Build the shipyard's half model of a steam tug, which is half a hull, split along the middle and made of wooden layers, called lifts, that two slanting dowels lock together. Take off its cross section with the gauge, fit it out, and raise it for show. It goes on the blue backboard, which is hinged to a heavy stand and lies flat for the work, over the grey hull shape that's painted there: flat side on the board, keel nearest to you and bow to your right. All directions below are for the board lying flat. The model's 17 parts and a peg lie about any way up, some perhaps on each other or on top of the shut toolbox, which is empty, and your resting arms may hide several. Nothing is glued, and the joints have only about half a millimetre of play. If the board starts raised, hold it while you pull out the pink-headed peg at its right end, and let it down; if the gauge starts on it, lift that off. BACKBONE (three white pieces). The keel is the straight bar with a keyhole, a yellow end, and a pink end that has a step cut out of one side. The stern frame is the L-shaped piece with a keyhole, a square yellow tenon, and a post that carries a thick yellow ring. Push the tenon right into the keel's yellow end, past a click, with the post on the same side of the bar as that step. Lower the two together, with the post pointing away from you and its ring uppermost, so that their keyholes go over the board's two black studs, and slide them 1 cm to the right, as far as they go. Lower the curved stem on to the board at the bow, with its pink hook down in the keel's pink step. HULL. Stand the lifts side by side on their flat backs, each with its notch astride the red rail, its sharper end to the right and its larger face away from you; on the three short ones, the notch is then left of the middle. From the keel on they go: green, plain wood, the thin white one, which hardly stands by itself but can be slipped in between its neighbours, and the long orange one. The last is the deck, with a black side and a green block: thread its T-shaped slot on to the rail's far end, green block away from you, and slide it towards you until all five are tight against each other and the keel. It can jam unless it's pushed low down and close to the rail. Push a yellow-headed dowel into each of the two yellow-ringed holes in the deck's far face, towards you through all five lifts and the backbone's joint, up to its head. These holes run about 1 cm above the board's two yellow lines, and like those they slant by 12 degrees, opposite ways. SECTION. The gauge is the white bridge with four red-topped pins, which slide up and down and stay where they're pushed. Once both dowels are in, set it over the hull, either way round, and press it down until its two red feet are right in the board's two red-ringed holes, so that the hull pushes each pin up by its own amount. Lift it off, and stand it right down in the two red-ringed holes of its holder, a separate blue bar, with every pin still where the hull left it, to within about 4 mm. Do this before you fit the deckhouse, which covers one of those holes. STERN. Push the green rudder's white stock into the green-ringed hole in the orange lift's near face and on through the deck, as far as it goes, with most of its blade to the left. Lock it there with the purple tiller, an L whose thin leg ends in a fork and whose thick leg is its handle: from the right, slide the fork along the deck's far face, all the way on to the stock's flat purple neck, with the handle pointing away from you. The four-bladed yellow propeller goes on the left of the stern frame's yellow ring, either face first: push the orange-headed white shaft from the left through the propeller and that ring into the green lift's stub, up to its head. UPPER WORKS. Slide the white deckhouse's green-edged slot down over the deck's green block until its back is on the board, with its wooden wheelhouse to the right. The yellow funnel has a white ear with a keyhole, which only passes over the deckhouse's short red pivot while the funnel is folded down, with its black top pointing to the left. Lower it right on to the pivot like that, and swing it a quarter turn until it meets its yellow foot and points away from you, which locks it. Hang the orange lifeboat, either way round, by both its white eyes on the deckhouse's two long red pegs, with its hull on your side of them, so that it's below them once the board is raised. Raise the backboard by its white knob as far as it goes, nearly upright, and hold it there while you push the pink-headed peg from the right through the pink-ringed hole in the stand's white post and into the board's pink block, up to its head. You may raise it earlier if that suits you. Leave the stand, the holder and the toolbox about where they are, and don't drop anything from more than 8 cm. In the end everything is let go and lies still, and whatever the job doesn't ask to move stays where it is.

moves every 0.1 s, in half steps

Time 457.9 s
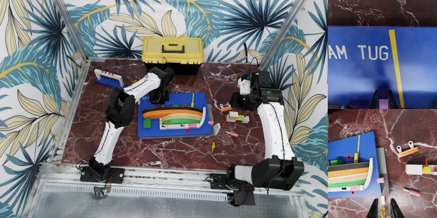C560 R573693363481588544596525492016 L489737387497600501600503505011

L500498496
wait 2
L502498504
L502498504
L506500502
L510500497502502498490
L512502495
L514504495500502496490
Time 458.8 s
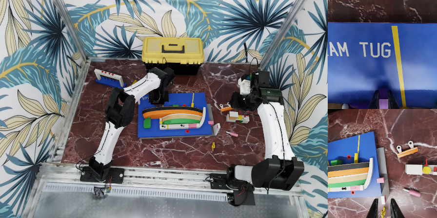C560 R573693363481588544596525492016 L489737386497600500600503505011

L513506483498502496490
L510508473494502498490
L513508455486502497490
L518506443480502495490
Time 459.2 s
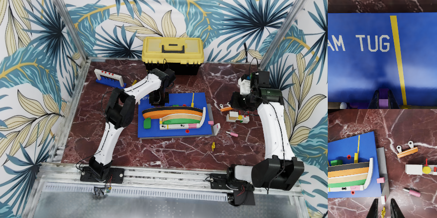C560 R573693363481588544596525492016 L489737384496600499600504504011

L515506449482500495490
L511506455482500497490
L504506462484500499490
L494506468486498499490
L488506475488498501490
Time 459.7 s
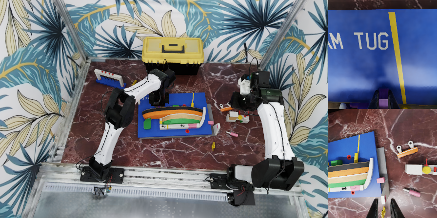C560 R573693363481588544596525492016 L490737384497600500600503503011

L483506479490498503490
L477506479490498505490
L472506476490500505490
L466506476488500507490
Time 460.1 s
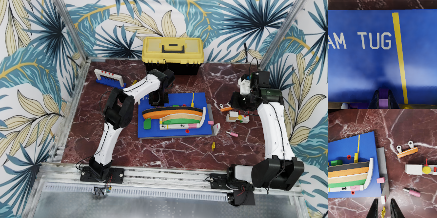C560 R573693363481588544596525492016 L488737384497600500600503504011

L464506476488500507490
L464506476488500507490
L464506476489500509490
L450506473487500517490
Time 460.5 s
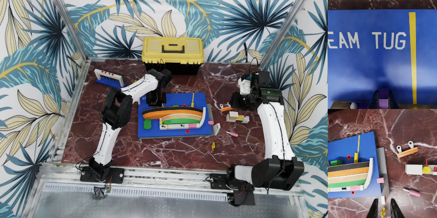C560 R573693363481588544596525492016 L486737384496600500600504504011

L436506468483502523490
L436506468484502525490
L438506468483502523490
L438506468483500523490
L438506468483500523490
L438506468483500523490
L450506473487502519490
L463504478489502515490
L471504480491502511490
L471504482491502511490
L477504483493502508490
L483504487494502506490
L487502489496500504490
L493502492496500502490
L498502494498500498490
L502502496
L502502496
L502502496
L502502496
L502502496
L502502496
L502502496
L502502496
hold
L500502498500500500514
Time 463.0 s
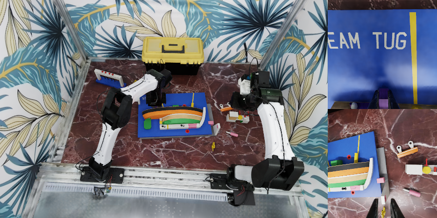C560 R573693363481588544596525492016 L486737384496600500600504504012

L500502498500500500510
L500502498500500500508
hold
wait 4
L498480500
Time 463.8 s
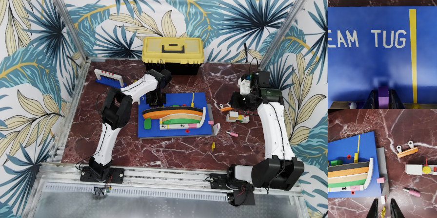C560 R573693363481587544596525492016 L486737383497600499600503504021

L498460500
L486422507506504498500
L477390514512508495500
L452372527524514492500
